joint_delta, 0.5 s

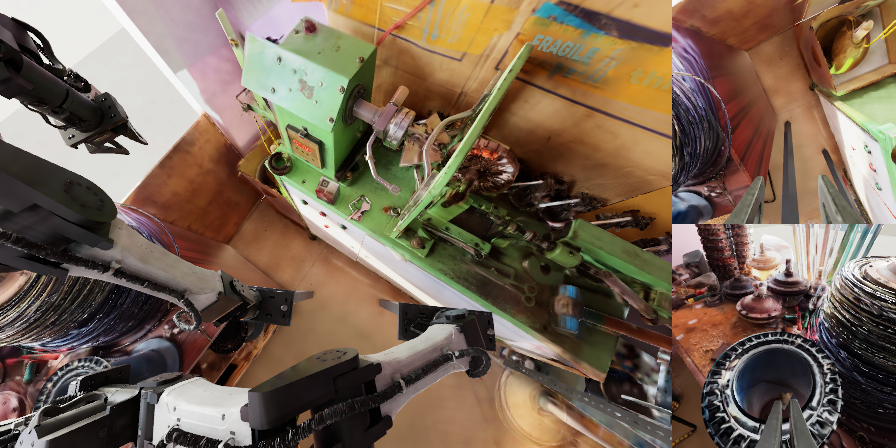R joints 105 145 116 10 2 1, -181 456 236, -21 92 -33, 97 22 -1, 6. L joints 40 112 110 -80 0 0, 308 486 286, 11 9 -99, 63 -77 0, 39. Camera 57 -2 666, 28 8 -96, 10 -99 -5

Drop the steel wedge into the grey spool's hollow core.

R507581628472479490498 L500500500500500500501
